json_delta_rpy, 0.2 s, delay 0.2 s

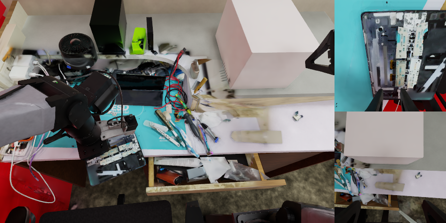R 277 -352 309, 48 1 -88, 0 -100 -1, 92. L 237 139 42, -1 -2 -100, -95 -31 1, 27. Camera 62 -5 553, 47 -9 -88, -10 -99 5

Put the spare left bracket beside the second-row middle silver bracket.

{"left": {"position": {"x": 23.9, "y": 17.5, "z": 0.0}, "rotation": {"roll": -1.0, "pitch": -0.4, "yaw": -1.4}, "grip": 0.41}}
